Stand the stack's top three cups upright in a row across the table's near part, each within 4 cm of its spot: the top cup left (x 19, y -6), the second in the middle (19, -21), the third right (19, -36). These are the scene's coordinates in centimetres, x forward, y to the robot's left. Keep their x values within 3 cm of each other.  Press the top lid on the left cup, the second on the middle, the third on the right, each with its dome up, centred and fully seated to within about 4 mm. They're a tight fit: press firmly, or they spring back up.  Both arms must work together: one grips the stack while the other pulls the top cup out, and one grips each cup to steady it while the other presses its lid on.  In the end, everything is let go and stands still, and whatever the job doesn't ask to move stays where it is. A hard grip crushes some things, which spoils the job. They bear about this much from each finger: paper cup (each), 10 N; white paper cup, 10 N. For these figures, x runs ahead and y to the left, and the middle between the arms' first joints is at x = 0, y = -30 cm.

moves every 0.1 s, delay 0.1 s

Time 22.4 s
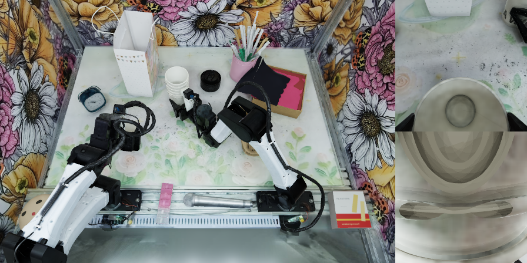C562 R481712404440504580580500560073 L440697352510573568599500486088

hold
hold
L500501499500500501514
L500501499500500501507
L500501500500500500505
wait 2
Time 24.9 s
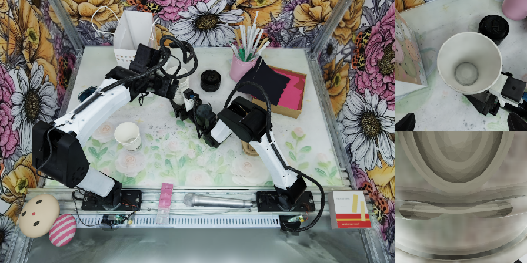C562 R481712404440504580580500560073 L473674390527576559591500458094

L505495500500504500500
L505495500500503500500
L505495500
L504496500
L503500499
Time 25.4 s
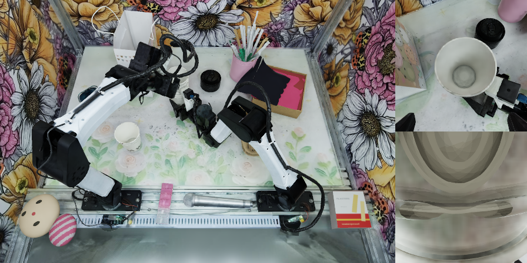C562 R481712404440504580580500560073 L475672390529575559590500456094

L501502499
L500503499
hold
hold
hold
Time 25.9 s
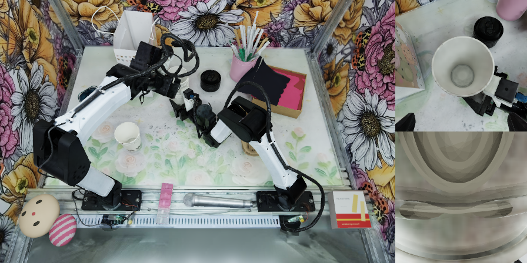C562 R481712404440504580580500560073 L475673390529576558589500455094

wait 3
L504504508
L509509517
L514514525
L517515530502501499500
L516511530503501499500
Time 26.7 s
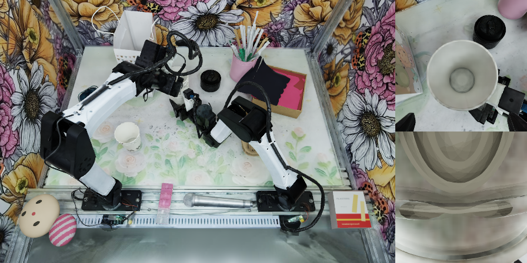C562 R481712404440504580580500560073 L477677394528578556589500455094

L515505529504500498500
L513501526505500498500
L512500522504500498500
L508499515503500498500
L505498510503500498500
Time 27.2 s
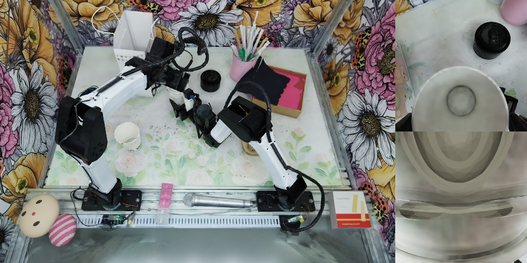C562 R481712404440504580580500560073 L482682403528578556589500454094

L502497506503500499500
L502497505
L501498504
L501498504
L501498503
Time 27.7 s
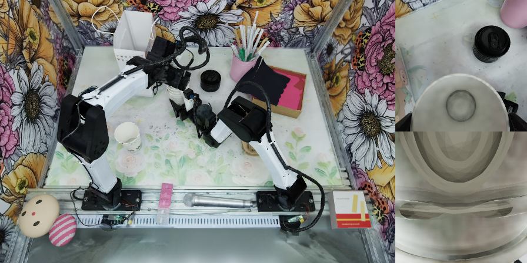C562 R481712404440504580580500560073 L483681404529577557589500454094

hold
hold
hold
L499502499
L499502499
